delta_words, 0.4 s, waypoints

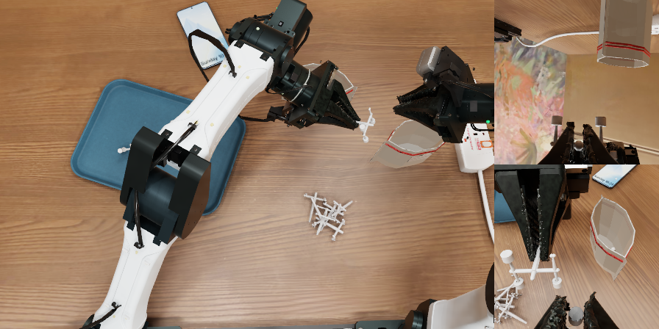R 249 678 329, -72 63 30, 42 5 90, 8. L 172 718 321, 84 41 -37, 39 4 92, 4. Camera 900, 0 95 32, 100 0 0

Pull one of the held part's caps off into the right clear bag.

R right 39 down 40 near 1 tipaway 2 ccw 1 tipright 1 close 8 L right 0 tipaway 0 close 4
